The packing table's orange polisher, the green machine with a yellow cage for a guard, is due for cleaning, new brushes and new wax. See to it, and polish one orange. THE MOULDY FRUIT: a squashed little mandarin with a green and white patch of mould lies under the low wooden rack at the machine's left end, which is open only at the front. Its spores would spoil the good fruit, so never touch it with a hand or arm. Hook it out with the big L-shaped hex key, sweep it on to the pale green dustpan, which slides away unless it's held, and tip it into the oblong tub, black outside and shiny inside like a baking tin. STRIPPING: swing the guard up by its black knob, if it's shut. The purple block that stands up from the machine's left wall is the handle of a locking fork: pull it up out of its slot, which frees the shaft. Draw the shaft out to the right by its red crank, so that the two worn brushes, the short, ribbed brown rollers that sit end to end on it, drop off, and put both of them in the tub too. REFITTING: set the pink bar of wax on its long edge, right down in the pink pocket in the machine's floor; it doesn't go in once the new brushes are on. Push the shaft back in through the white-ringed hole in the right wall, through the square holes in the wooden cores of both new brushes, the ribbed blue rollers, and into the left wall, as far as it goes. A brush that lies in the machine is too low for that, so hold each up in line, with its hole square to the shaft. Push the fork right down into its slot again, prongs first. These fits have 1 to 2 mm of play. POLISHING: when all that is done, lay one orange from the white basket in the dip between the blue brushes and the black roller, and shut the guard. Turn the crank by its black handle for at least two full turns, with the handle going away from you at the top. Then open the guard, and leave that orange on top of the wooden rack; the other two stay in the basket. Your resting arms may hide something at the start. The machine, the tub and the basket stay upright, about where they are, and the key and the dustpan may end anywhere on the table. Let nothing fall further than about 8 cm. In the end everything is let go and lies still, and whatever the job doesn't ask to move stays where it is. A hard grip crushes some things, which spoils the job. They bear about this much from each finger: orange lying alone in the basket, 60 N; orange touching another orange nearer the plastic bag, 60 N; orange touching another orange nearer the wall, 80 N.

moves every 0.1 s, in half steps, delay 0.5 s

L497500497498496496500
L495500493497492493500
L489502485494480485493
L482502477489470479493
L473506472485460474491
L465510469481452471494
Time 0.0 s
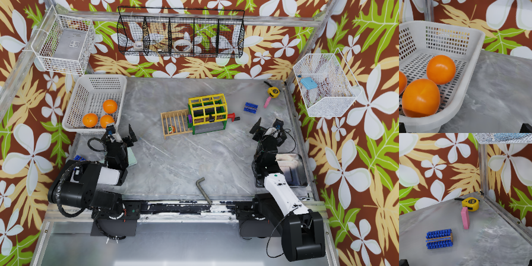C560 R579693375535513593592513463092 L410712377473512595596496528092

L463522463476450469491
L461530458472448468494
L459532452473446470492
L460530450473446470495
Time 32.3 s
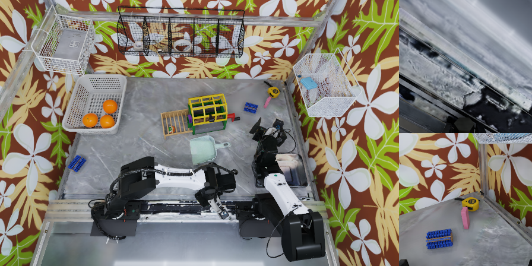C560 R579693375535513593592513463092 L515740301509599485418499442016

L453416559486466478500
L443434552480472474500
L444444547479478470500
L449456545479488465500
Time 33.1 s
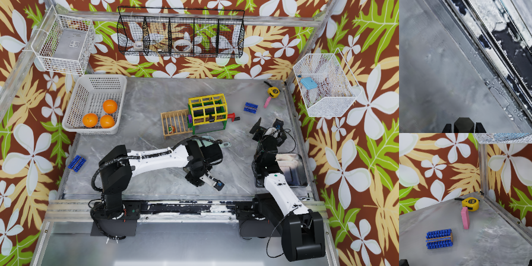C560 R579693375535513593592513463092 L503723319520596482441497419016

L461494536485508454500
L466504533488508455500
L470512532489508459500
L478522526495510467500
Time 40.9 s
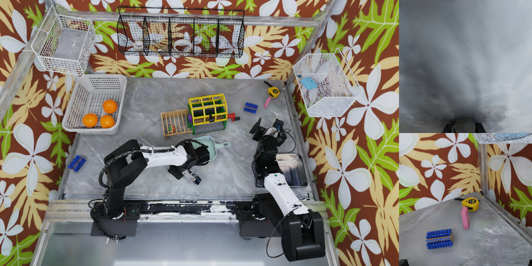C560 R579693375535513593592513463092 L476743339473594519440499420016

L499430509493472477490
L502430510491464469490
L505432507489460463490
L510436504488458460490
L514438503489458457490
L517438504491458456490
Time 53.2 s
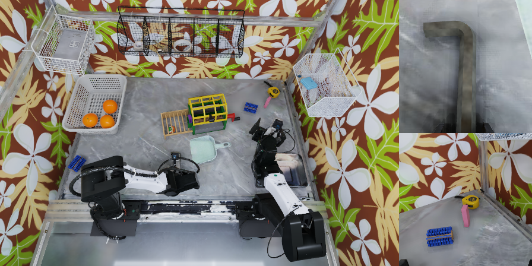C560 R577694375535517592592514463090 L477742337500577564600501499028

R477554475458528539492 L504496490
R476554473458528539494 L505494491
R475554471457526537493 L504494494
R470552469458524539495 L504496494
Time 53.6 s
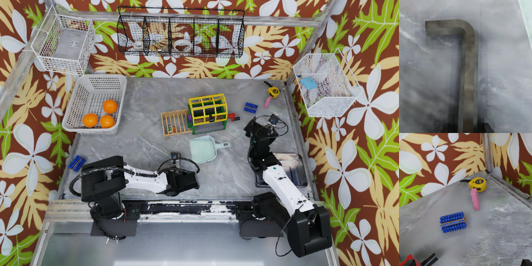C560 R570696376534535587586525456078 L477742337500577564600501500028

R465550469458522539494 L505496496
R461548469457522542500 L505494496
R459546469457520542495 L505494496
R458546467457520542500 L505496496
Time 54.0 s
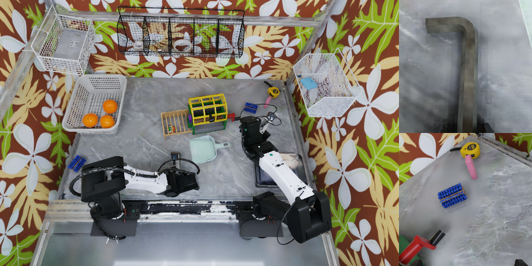C560 R564701376534556575575531442069 L477742336500577564600500500028

R458544466456520540500 L505496496
R458544466456520540500 L505496496
R458540466456520540500 L505494496
R458540467456520540500 L505494496
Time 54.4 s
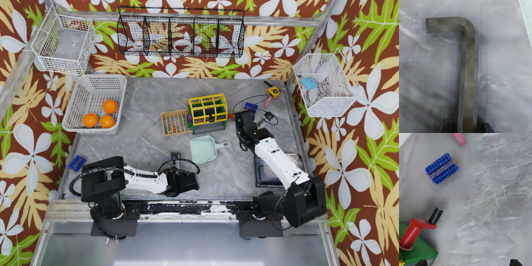C560 R558706375528575561562534430062 L477742336500577564600500500028

R458536467454520541500 L505494496503502501472
R457536468454520541500 L505494496503502501472
R456534466454520541500 L504496498503502501484
R455534465455518543500 L504496498503502501484
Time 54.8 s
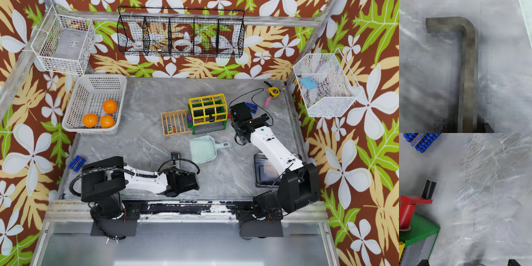C560 R550712373513590542548531418060 L477742336500577564600501500028

R456532466456518540500 L504494498503502501484
R458528467457516537500 L504494498
R464518471465514530500 L504496498
R471514471470512526500 L504496498
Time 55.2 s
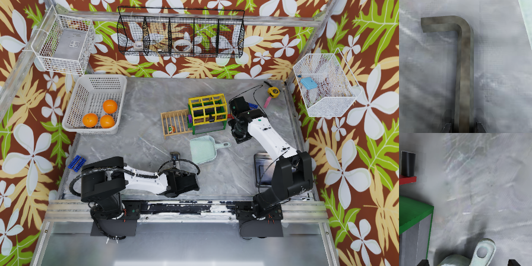C560 R544716373500596527536525410060 L477742336500577564600501500016

R476510473472510522500 L504496498
R479512476474510520500 L504496498
R484510478476508514500 L504496498
R486510478478508514500 L504496498
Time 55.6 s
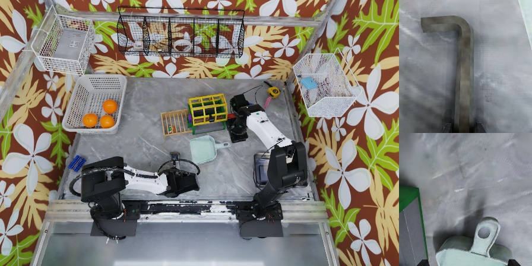C560 R538721372483598512525517405060 L477742336500577564600501500016

R484510478478508514500 L503496501
R489508479479506511500 L503496501
R490508480480506508500 L503496503
R492506482482506508500 L503496503
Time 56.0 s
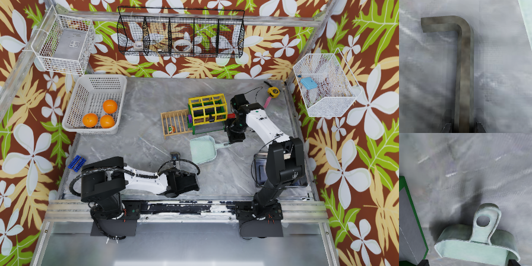C560 R535722371474596506520512403060 L477742335500576564600501499016

R497504482483504505500 L503496503
R500504480484504504500 L503496503
R503504481486502502500 L503496503
R502504480487502501500 L503496503
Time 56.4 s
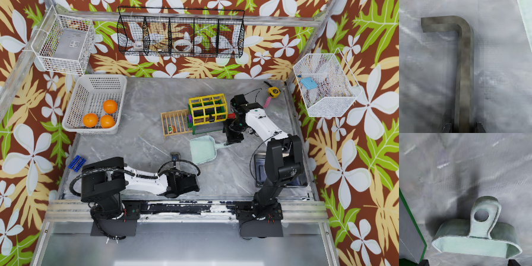C560 R533723370468595502517508402060 L478742335500576565600501499016

R502504480487502499500 L503496501
R502504480487502499500 L503496501
R502504480487502499500 L503496503
R502504480487502499500 L503496503
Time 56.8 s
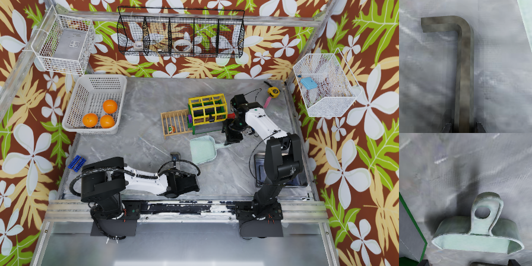C560 R532723370466594501516507402060 L478742335500576565600501499016

R502504480487502499500 L503496503
R504504483489502500500 L503496503
R502502488492500501500 L503496503
R501500493 L503496501
R502500495 L503496503
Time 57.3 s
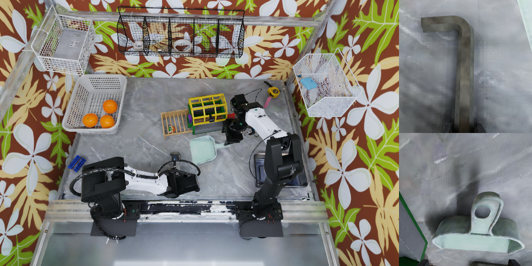C560 R532723370466594500516506401060 L478742335500576565600502499016

L503496501
L503496501
L503496503
L503496501
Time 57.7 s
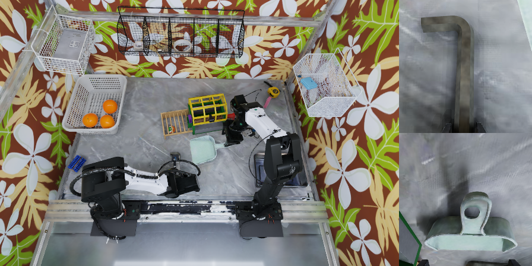C560 R532724368466594496515502401060 L478742335500576565600502499016

L503496501
L503496501
L503496501
L503496501
L503496503
L503496503
L502496504
L502496504
R502512499 L504486505
R504526500499498498500 L505474507
R508546499 L516474524501496497490
R509562496497496499500 L528474541501494497490
R506564498499496498495 L536480555502492495490
R502558504502498499495 L535490563501490497490
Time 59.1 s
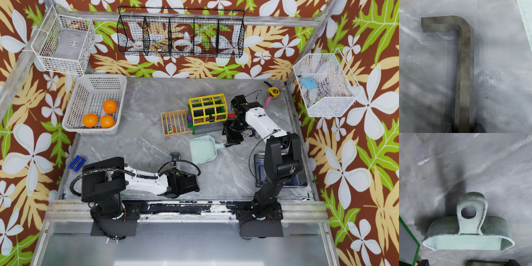C560 R532724368465594496515501401060 L477742335499576565600502498016

R499542507 L532496561500492500490
R499532507 L531496554500494500490
R499522507 L527494545499494498490
R500516504 L520494537
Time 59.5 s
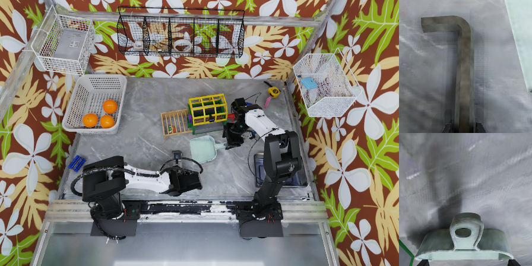C560 R534731366466594492516498401058 L481739339499576565600501501016

R501514502 L516494532
R501512497 L512494530499496498490
R501512497 L511494528
R502510495 L511492528
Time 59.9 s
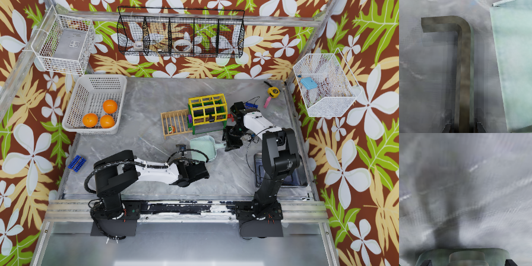C560 R533735367466594493516499401056 L486739347495576565600502505016

R501510497 L509494522
R501510497 L509494522501498497490
R501510497 L509494522
R500510496 L509494522
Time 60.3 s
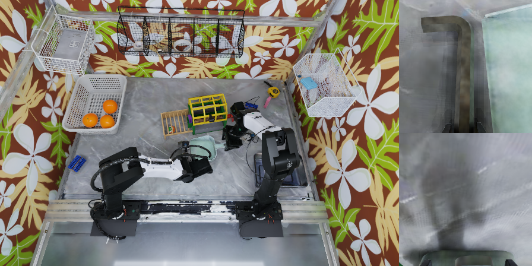C560 R533736368466594494516500401056 L489740350494576564600502507016

R501510497 L506492519
R501508497 L504492516
R501508497 L504492514
R501508497 L504492514
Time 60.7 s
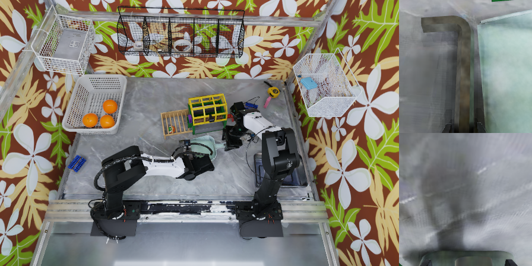C560 R533736368466594494516500401056 L490740352493577564600503508016

R501506497 L504492514
R501508497 L504492514
R501508497 L505494511
R500508496 L505494507
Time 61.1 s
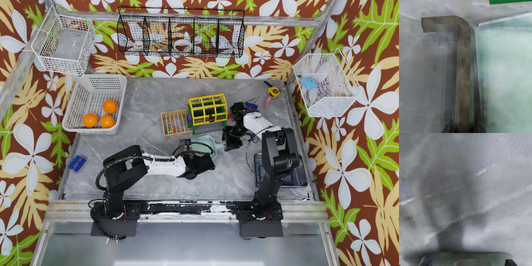C560 R533736368466594494516500401056 L490740353493577564600503508016

R500506496 L505496502
R500506496 L505496502
R501506497 L505496502
R501506497 L505496502
R501506497 L505496502
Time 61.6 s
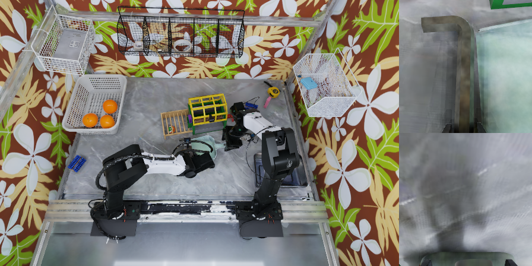C560 R533736368466594494516500401056 L490739354492577564600503508016

R501506497 L505496502
R501506497 L505496502
R501506497 L505496502
R501504497 L503496501
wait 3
R502502499502500499460
R502500499502500499460
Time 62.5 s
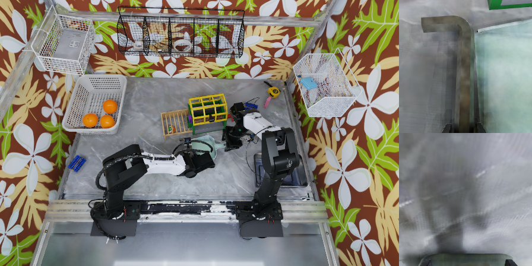C560 R533737367466594494516499401056 L490739354493576564600502508016

R500500500500500500463
R501498502502500499476
R501498502502500499476
R501498502502500499476
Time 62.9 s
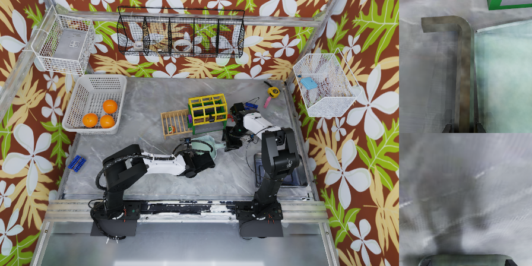C560 R533737367466594494516500401037 L490739354493576564600502508016

hold
hold
hold
hold
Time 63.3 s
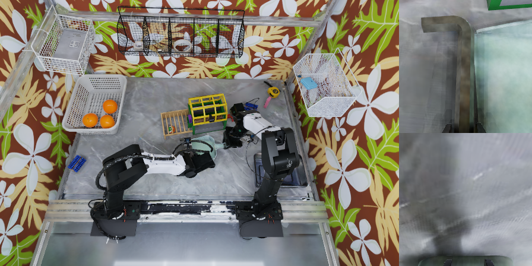C560 R533737367466594494516499401024 L490739354493576564600502508016

L499500513500498500490
L496502528
L493502546502496499490
L495506556
L497508562501498502490
L498514564501498502490
L496516564
L495516565
L496516564499500503490
L498516564
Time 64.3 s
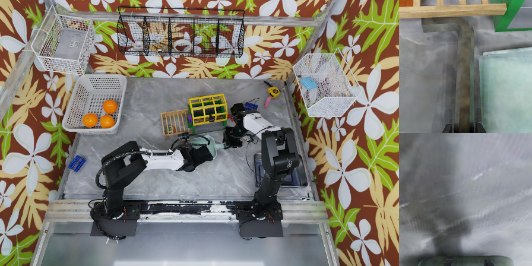C560 R533737367466594494516499401024 L488738362492576564599500512016

L503516549
L504516535
L508518518
L510518509
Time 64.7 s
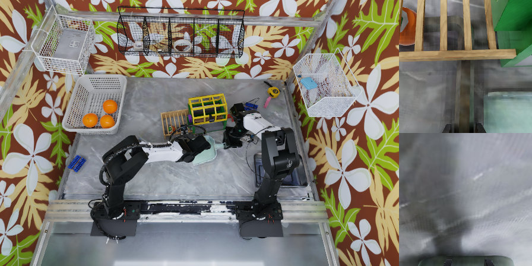C560 R533737367466594494516500401024 L486738373490576565599500515016

L497518503498498501490
L483518501498492501490
L466518497498486501490
L451520492498482501490
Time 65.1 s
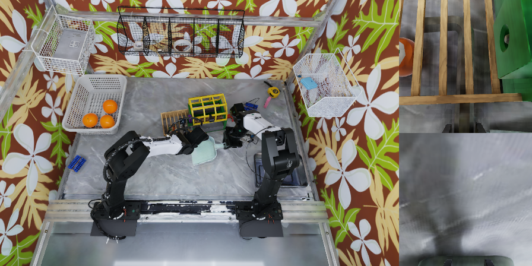C560 R533737367466594494516500401024 L485738379490576564599501515016

R498496501499500498490 L450518488497482503490
R497494499500500496490 L457510490499484503490
R497490499501500491490 L474498496503490501490
R498486501502500488490 L483494496504492500490
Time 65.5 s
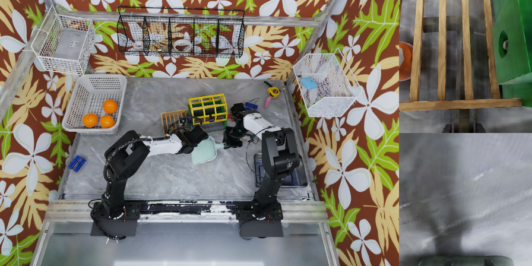C560 R534737367466594494516500401024 L484738380489576564599500516016

R498486501501500487490 L489498483503494501490
R497486499500502485490 L492498471503494501490
R499488498499502487490 L497500451
R499490498499502487490 L503498438
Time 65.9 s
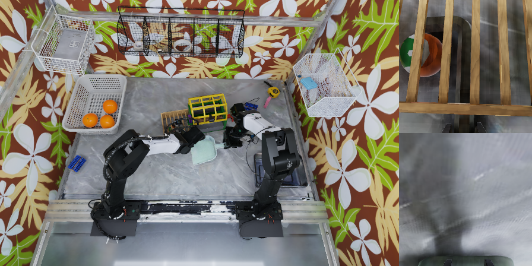C560 R533737367467594495517500401024 L479741379485577562598502522016

R502494499498502490490 L507498428
R504496498499502492490 L502500428503496503490
R504498498500502494490 L497500430504494505490
R504498498500502494490 L495500431504494505490
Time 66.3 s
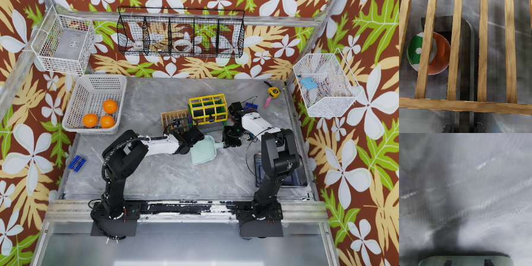C560 R533735367471596496518501402024 L478741377485577561597500524016

R504500498498502494490 L496500428502494506490
R504500498498502494490 L496502428502494506490
R504500498498502494490 L495502426503494507490
L495502426503494507490
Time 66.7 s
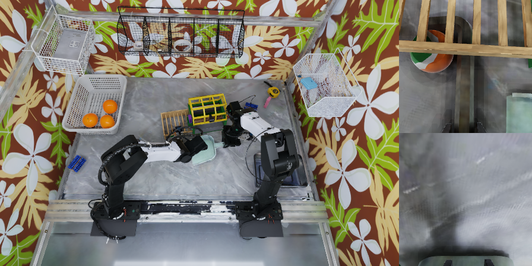C560 R532734367473596496517501402024 L482740366486577562598499522016

L492502428503494507490
L488502436504494509490
L486500450506494508490
L483498459506494508490
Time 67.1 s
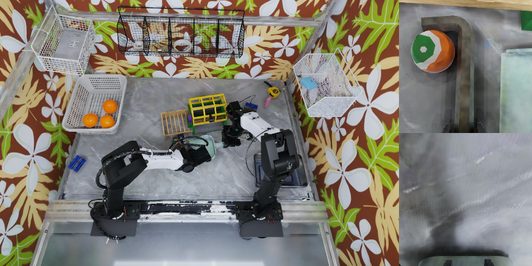C560 R532734367473596496517501402024 L485740356487578562598499522016

L484498468506494508490
R503502501 L484498472504496509490
R503504501 L486498476504498509490
R501504502 L487498479506498510490
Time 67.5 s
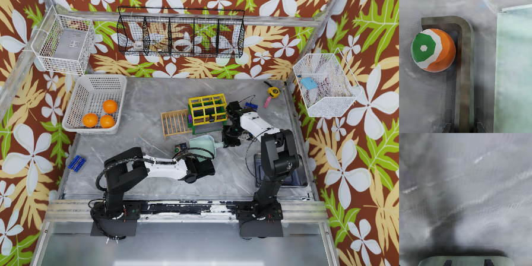C560 R532734367474597496517501401024 L488741345488578561598498522016

R501504502 L487496484506498508490
R501504502 L489496483506498510490
R500504500 L489498483505498511490
R500504500 L489498485505498511490
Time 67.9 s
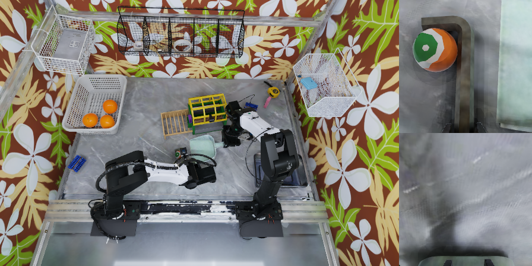C560 R533734367475597496517500401024 L488741341487578561597498523016

R500504500 L486500488505500511490
R500504500 L482502494505500511490
R500504500 L481504495505500513490
R500504500 L481504495505500513490
